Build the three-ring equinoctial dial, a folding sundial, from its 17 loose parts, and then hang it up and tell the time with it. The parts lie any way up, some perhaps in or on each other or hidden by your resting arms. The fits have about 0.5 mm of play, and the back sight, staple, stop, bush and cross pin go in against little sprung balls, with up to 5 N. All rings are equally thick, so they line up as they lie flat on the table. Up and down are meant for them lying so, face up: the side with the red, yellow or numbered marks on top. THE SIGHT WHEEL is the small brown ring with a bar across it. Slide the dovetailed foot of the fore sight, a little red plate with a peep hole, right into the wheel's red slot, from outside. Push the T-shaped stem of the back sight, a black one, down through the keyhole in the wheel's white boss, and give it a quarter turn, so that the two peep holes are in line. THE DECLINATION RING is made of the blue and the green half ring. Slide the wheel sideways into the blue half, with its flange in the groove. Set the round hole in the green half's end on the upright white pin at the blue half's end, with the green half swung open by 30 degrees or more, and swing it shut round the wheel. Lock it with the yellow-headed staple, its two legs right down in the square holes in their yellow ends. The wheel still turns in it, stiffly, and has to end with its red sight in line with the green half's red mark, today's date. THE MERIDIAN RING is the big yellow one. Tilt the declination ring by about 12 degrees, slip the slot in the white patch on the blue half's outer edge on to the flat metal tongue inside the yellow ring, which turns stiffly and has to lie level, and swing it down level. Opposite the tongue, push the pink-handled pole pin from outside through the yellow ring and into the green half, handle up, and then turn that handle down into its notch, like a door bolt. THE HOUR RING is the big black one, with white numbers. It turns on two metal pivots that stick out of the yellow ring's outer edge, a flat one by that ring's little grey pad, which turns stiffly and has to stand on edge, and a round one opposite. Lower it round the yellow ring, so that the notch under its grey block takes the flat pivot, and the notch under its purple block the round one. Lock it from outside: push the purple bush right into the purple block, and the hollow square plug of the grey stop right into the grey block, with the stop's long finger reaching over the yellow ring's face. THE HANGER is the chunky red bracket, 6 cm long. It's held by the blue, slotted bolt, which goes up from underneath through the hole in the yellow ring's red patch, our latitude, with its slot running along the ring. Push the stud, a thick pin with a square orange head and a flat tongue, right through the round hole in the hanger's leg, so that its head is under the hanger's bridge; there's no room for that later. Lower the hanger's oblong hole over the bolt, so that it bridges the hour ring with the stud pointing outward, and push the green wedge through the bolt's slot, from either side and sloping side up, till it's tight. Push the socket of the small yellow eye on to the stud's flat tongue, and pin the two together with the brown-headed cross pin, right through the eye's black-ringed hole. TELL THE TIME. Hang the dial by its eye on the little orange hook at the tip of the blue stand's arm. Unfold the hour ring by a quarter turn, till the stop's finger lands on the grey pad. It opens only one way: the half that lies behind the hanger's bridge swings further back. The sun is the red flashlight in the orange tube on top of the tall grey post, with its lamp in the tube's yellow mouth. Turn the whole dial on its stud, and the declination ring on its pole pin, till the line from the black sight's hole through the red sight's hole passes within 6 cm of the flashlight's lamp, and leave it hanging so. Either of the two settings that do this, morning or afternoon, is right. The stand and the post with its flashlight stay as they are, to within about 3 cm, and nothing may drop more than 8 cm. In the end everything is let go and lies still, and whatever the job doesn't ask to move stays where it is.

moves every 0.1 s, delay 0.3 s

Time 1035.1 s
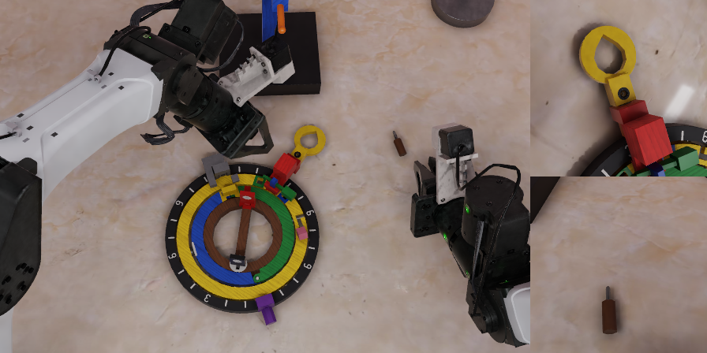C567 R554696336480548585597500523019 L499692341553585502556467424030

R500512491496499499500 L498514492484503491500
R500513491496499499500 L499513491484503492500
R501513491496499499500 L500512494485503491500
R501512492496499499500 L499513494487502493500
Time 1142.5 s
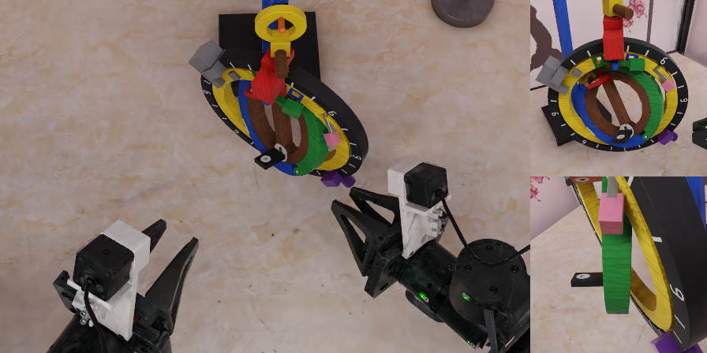C567 R522664310434523572575528560028 L482635291549517585587500450028

hold
hold
hold
hold
hold
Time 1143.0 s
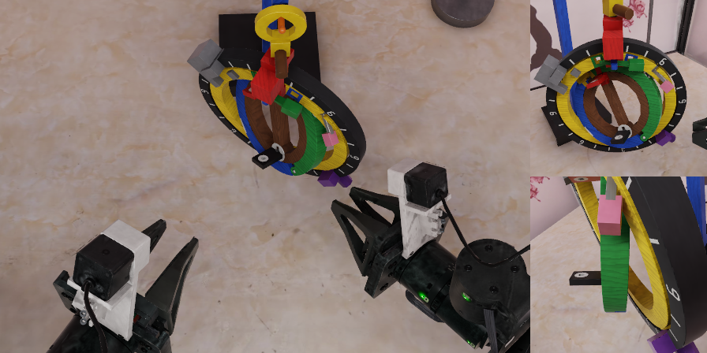C567 R522664310434523572575528560028 L482635291549517585587500450028

hold
hold
hold
hold
hold
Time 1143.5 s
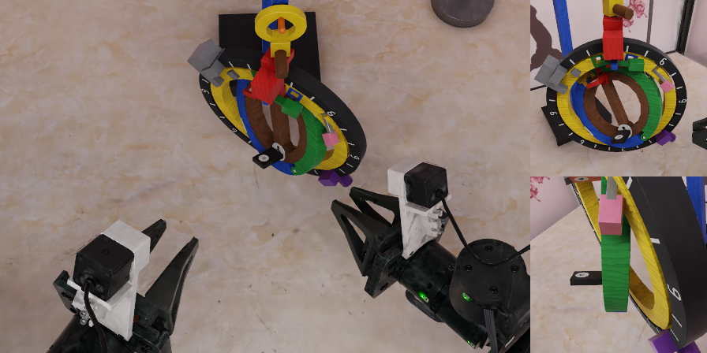C567 R522664310434523572575528560028 L482635291549517585587500450028

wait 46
R495498505502501503500
R489497510505502505500
R485499514506502505500
R485502515506503505500
R486498514506503506500
R487491514507503507500
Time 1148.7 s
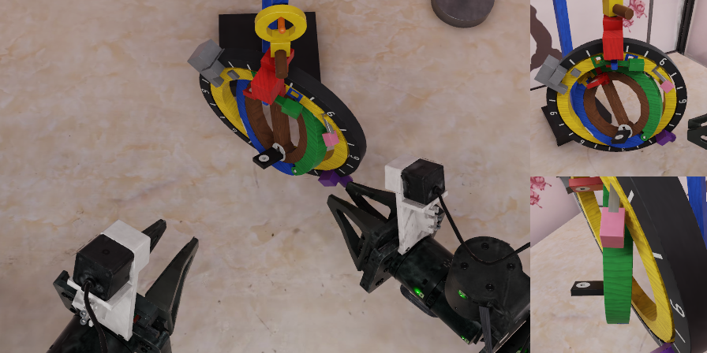C567 R520665312434521573575528560028 L482635291549517585587500450028

R491489510506502506500
R492488509505502505500
R492486509505501505500
R491489510504501504500
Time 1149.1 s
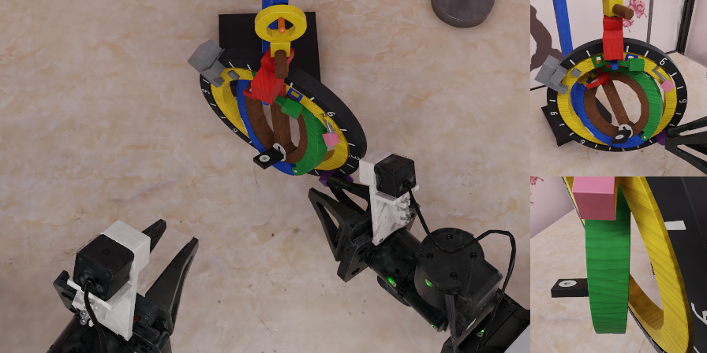C567 R516670317436520574576527559028 L482635291549517585587500450028

R491490510503501503500
R492489510503501503500
R492489510503501503500
R492491510502501502500
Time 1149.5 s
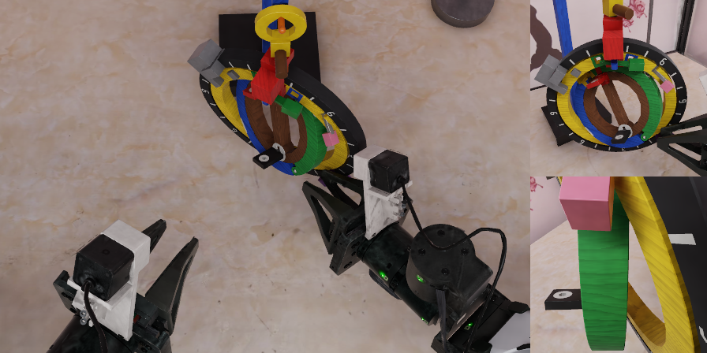C567 R515670319436518575576527559028 L482635291549517585587500450028

R492493509
R494493507
R496494505
R498494504
